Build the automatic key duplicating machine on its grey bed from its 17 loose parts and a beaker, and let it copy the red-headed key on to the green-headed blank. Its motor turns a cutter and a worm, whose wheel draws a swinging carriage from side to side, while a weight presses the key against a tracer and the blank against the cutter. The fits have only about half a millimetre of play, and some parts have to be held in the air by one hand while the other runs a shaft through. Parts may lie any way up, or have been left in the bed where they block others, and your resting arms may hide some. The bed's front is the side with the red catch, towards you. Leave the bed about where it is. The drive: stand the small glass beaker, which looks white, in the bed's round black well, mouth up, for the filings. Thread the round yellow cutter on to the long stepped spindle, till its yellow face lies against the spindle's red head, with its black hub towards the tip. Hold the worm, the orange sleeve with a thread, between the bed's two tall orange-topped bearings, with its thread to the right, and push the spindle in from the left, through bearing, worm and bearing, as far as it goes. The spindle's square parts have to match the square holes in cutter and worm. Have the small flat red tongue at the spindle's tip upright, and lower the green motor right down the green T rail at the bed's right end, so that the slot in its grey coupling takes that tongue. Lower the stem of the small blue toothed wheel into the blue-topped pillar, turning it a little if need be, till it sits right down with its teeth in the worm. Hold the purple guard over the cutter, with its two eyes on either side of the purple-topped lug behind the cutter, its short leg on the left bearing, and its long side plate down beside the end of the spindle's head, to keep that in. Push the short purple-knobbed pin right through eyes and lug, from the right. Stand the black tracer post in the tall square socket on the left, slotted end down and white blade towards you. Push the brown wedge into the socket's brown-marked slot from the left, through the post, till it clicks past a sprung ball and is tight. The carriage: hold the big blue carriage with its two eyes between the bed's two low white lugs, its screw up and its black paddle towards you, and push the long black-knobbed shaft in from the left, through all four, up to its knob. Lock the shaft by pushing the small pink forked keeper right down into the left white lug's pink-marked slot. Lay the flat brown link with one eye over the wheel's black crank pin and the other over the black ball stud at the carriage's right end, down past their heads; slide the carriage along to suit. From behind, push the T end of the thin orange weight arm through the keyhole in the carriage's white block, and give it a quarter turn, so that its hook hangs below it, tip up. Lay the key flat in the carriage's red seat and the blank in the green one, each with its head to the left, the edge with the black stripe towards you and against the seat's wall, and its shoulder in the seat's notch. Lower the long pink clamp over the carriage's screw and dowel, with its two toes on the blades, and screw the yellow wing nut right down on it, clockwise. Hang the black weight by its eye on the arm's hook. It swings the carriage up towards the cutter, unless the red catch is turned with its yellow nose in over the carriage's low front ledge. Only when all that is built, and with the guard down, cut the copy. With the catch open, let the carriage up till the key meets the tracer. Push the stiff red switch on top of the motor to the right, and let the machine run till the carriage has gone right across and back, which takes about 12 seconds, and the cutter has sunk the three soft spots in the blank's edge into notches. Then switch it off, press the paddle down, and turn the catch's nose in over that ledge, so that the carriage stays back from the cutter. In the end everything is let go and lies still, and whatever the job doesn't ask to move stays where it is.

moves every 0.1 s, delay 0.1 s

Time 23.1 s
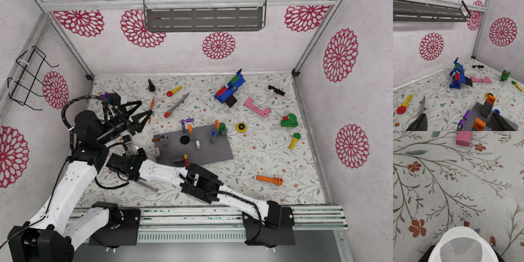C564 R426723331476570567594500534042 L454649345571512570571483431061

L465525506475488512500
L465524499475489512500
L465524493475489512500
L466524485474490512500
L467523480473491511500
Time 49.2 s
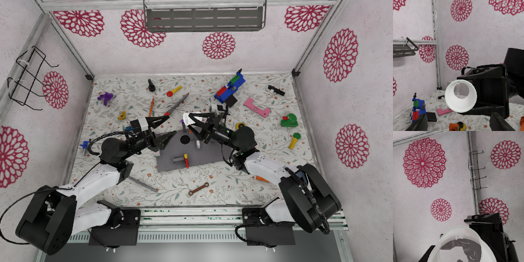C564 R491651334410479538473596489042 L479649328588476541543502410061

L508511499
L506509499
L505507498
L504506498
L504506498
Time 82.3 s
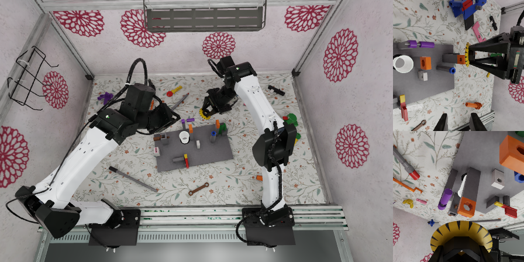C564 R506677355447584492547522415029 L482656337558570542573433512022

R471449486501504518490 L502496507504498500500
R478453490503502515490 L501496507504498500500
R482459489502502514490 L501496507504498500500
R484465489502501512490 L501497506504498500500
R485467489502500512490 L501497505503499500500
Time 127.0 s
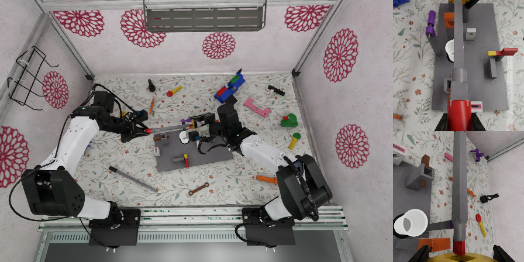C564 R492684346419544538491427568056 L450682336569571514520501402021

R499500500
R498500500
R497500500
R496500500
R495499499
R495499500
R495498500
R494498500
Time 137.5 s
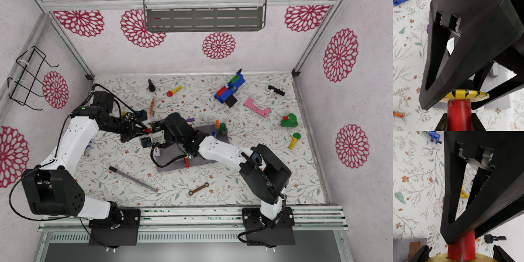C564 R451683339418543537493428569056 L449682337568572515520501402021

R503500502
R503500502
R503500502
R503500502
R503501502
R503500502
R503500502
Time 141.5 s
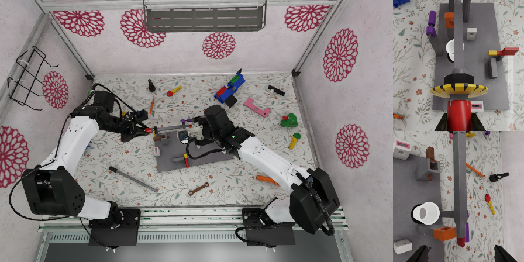C564 R493679340437563546493437577057 L450682337568571514519501402021

R551510498494510487500
R541507497495507489500
R541509493494507489494
R544512490493507488494
R552512490492509487500
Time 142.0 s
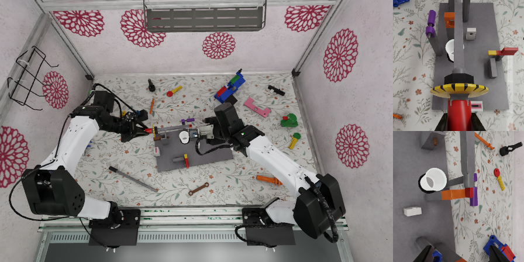C564 R506682341449572547494443582048 L450682337568572514519501402021

R541508490494507489500
R541510487493507489493
R543512483491507488493
R551513482490508487500
R541510483492506489500
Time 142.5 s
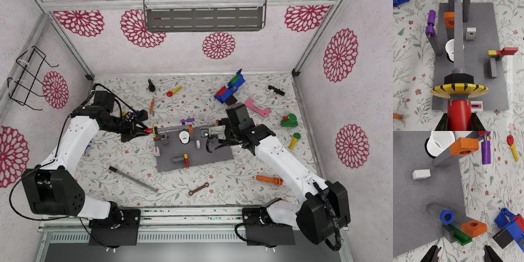C564 R521685340462580546498450586040 L450682337568572514519501402021

R539511479491506489500
R541512475489506488500
R549513473488508487500
R539511477490506489500
R538511473489505489500
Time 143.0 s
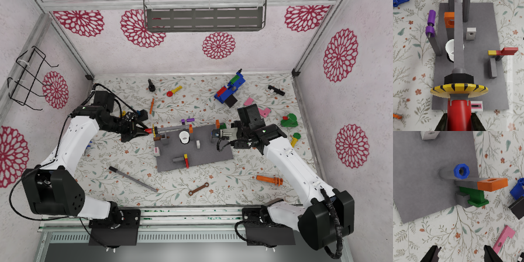C564 R535688336475587542502457590040 L450682337568572514519501402021

R539512469487505489500
R546513465486507488500
R536510469488505490500
R535510466487504490500
R536511463486504490500
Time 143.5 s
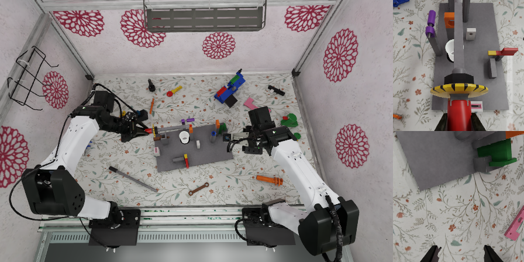C564 R548690330487593534507466594040 L450682337569571514519501402021

R542513458484506489500
R532510463486504491500
R530510461485504491500
R531512457484504491500
R536514451482505490500
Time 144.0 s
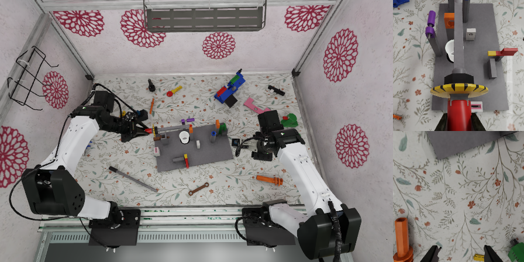C564 R559693322496597525513476596040 L450682337569571514519501402021

R536517449482506490500
R534519450482505491500
R529519455484504493500
R523522461486503494500
R516523468489501496500
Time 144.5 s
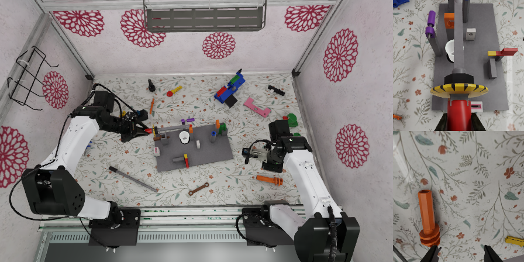C564 R570700310506599511522488597040 L450682337569571514519501402021

R512523473491500497500
R510519479493500497500
R507511485495499497500
R505509485495499498500
R505508484494499498500
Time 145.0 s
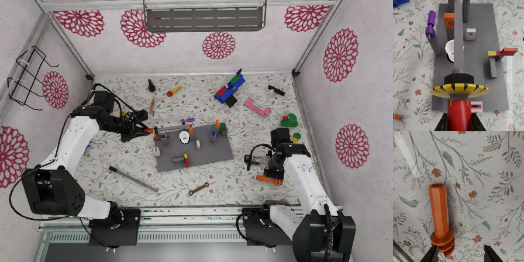C564 R573708305508600506524492597040 L450682337569571514519501402021

R505509481493499498500
R504509481492499498500
R504509481492499499500
R504509480492499499500
R504508480492499499500
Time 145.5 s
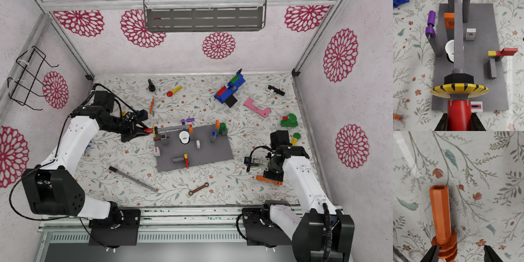C564 R574711304508600505525493597040 L450682337569571514519501402021

R503506481492498499500
R502503484493498499500
R502502484493498499500
R502502484493499499500
R502502483493499499500
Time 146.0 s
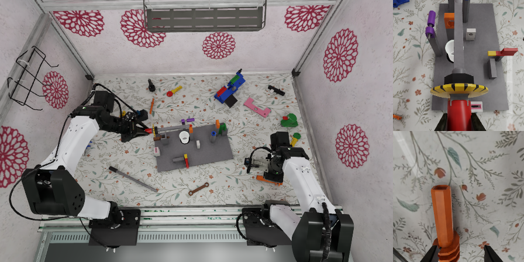C564 R574712303508600504525494597040 L450682337569571514519501402021

R502502484493499499500
R502501487494499499500
R501500491496499499500
R501500495
R500500498
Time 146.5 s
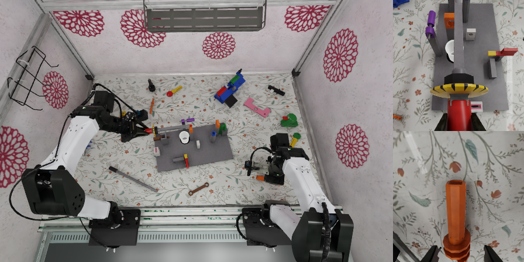C564 R575713299509600499523499597040 L450682337569571514519501402021

hold
hold
hold
R500509504502500499500
R501517507503500498500
R501516508504501498500
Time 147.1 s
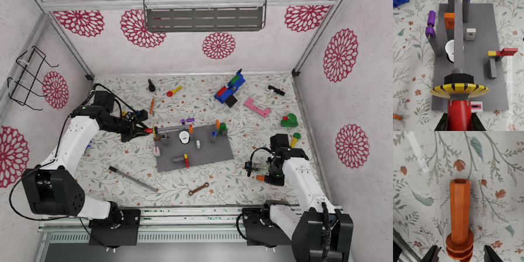C564 R575714298510599498523500597040 L450682337569571514519501402021

R501515509504501499500
R501513509504501499500
R500511508
R501511507
R501509508503501500500
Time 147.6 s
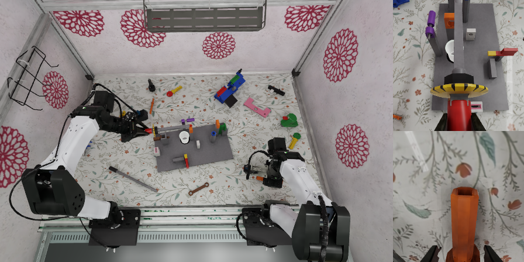C564 R576720298511599497523500597040 L450682337569571514519501402021

R501509507
R500509506
R500509504501500500500
R500509502
R500507502
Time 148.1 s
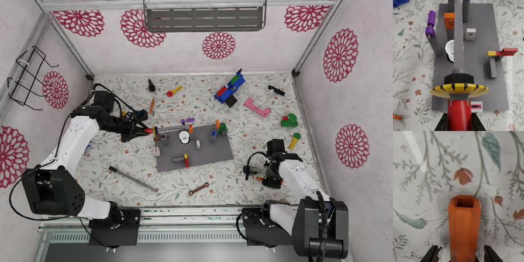C564 R576723298511599497523500597040 L450682337569571514519501402021

R500505503
R501502505
R501501506
R501501505
R501501505
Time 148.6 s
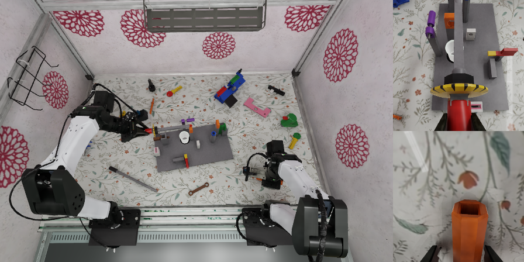C564 R576724297511599497523500597040 L450682337569571514519501402021

R500501504
R500501503
hold
hold
hold
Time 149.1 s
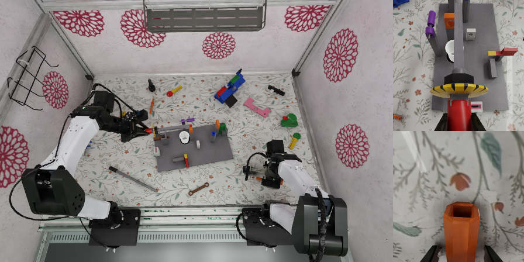C564 R576725298511599499523499597040 L450682337569571514519501402021

R500499500499501500461
R500500499499501500461
R500499500499500500481
R500499500500500500481
R500499500500501500481
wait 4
R500494495497500500490
R499488489495500500490
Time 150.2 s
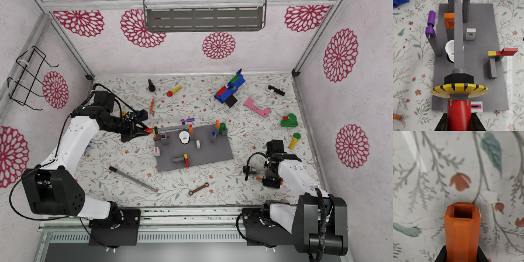C564 R576725298511599498523499597020 L450682337569571514519501402021

R500484496498500500490
R500481504502500500490
R500486506504500500490
R500491504
R500496501
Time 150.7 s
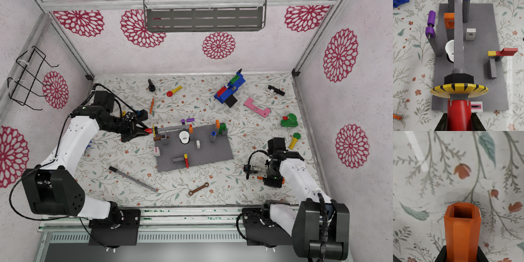C564 R576720298511599497523500597020 L450682337569571514519501402021

R500497501
R500498502
R500497502
R500498502
R500498502
R500499502
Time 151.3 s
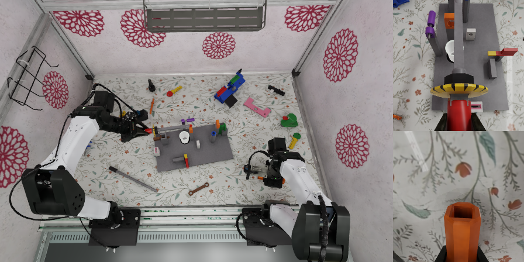C564 R576719298511599498523500597020 L450682337569571514519501402021

hold
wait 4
R500488508502498498490 L494505496494501499490
R500477516504497497490 L489510492488503498490
R499473525507495495490 L482517494481502495490
R496476528509494495490 L478520496478502493490
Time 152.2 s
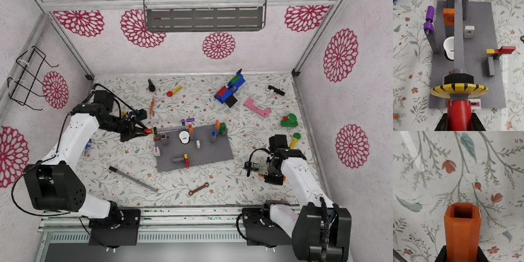C564 R576715302512599502522495597020 L448684337569571509519494402021

R495481527509494495490 L479521498478501491490
R495483529510494495490 L482519498479501490490
R492482535513494495490 L490514497484500491490
R488482540515493494490 L496511497488499492490
R486481544516493495490 L500509497491498492490
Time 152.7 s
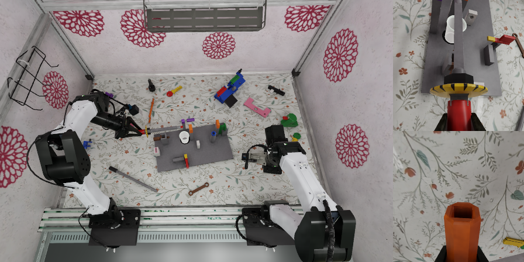C564 R573706313516597516512482598020 L439694341575566495520470407021

R483481545517493495490 L506508494492499494490
R481480547519494496490 L511509490493501495490
R478479547520493497490 L516510486493502496490
R476479546520494498490 L513508486493501497490
R474477546521494498490 L510506486493501498490
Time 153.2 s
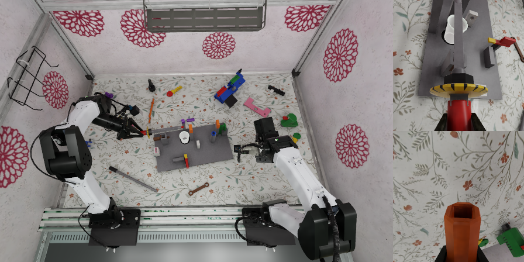C564 R565700326517593534500466594020 L440698341577563492519465408021

R471476546521495499490 L506503490494500498490
R479481537517497500490 L504502490494500498490
R477480536518497501490 L504502490494500498490
R473478536519497501490 L504502490494500498490
R465475539521495502490 L504502490495500498490
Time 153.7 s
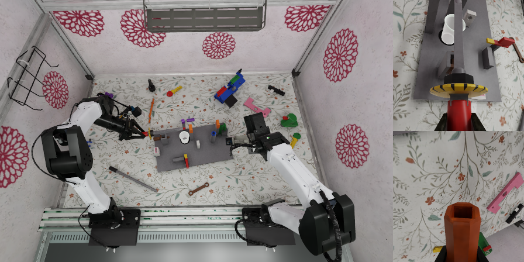C564 R557695337514586549491451587020 L442698340578562491518464408021

R472477535518497503490 L503501492495500498490
R471476533519498504490 L502500494497500499490
R466475532519497504490 L501499497
R460474533520496505490
R457471533522496506490
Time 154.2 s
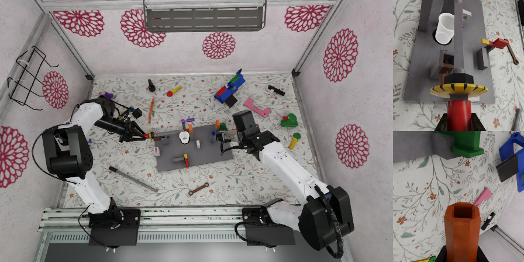C564 R545691344509578562485440578020 L443699338579561489518460410021

R457468533523497508490
R456467531524497509490
R454466530524497510490
R452465527524497511490
R450464525524497512490
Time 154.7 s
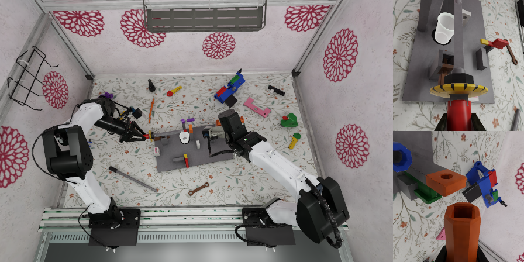C564 R530686351499567574482427566020 L443699338579560488518460410021

R461467521521499512490
R460469518521499513490
R456471515521498514490
R451473512521497515490
R456486507518497514490
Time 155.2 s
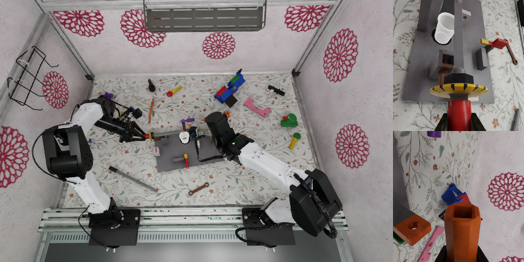C564 R515681354489554584483416552020 L443699338579560488518460410021

R466494504515498513490
R474501501513499512490
R483499501510500510490
R489498502509501509490
R494496503508502508490
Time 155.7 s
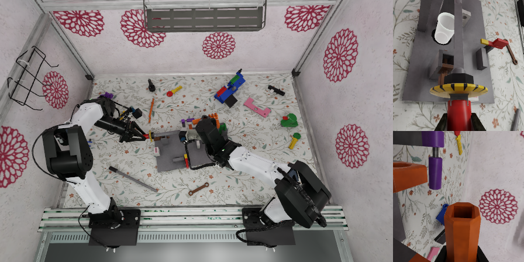C564 R505685353482546587486411544020 L443699338579560488518460410021

R495500502506502507490
R496503501505501505490
R496503501504501505490
R496502500504501505490
R495502500505501505490
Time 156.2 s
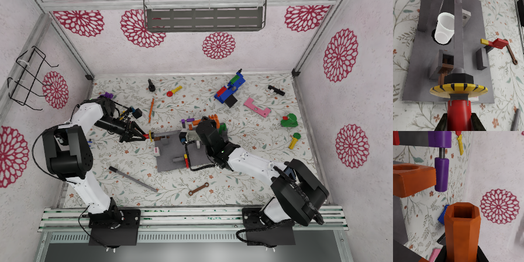C564 R505687353482545587486411543020 L443699338579560488518460410021

R495503500504501505490
R495501500505501505490
R495497501505501505490
R495494501505501506490
R495494501505501506490
